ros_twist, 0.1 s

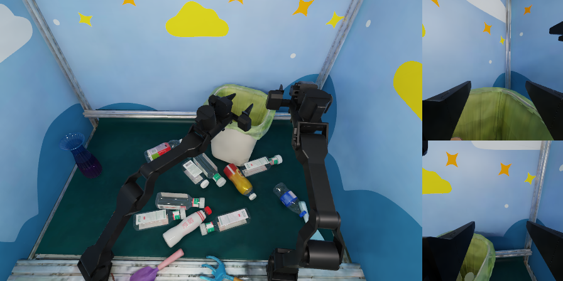R 459 -340 459, 100 -8 -1, -8 -100 0, 79. L 503 -184 367, 70 -68 20, -70 -72 -1, 80. Camera -139 -67 889, 65 0 -76, 1 -100 1

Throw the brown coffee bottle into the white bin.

right_twist: {linear: {x: 0.000, y: 0.000, z: 0.000}, angular: {x: 0.00, y: 0.00, z: 0.00}}
right_gripper: {position: 0.079}
left_twist: {linear: {x: -0.100, y: 0.094, z: 0.080}, angular: {x: 0.24, y: 0.24, z: 0.00}}
left_gripper: {position: 0.080}
